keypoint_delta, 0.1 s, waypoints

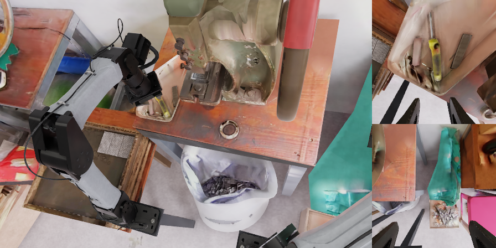R 256 550 172, 14 89 44, 96 -1 -28, 92. L -307 762 404, 0 100 5, 94 -2 35, 39. Camera 870, -24 90 36, 97 25 0

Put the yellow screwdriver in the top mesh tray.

R500500500 L494504536494501494507499488
